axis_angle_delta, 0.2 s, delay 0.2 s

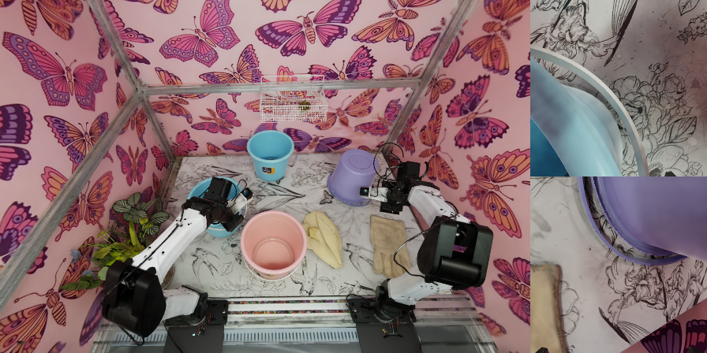R 367 -406 112, 44 -11 -89, 86 -21 46, 74. L 288 182 137, 39 -26 -88, -74 -65 -14, 49. Camera -123 62 858, 64 1 -77, -1 -100 -2

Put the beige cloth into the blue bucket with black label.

right position: -4.5 -3.7 -2.2; rotation: 0.26 0.96 -0.12 33.5; gripper: 7.5
left position: 0.5 0.7 7.5; rotation: -0.19 -0.60 0.77 3.0; gripper: 5.0
